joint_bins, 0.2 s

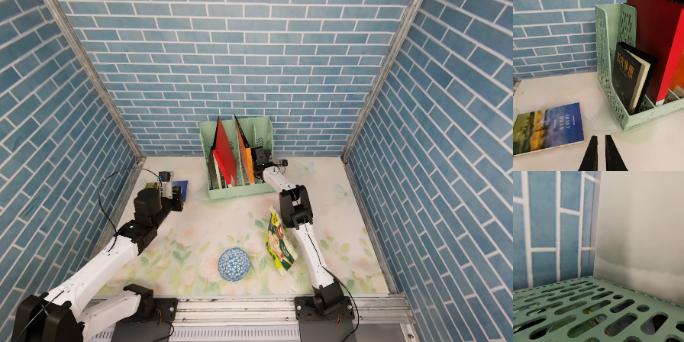R joints 22 156 135 -20 31 98, 660 -134 51, 78 -23 -58, -61 -10 -79, 91. L joints -16 61 38 2 -8 -3, 358 223 226, 92 -13 -36, -14 -99 0, 8. Camera -119 -56 899, 64 -2 -77, -1 -100 2

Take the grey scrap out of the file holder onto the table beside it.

127 127 128 128 122 128 255 128 128 128 128 128 128 24
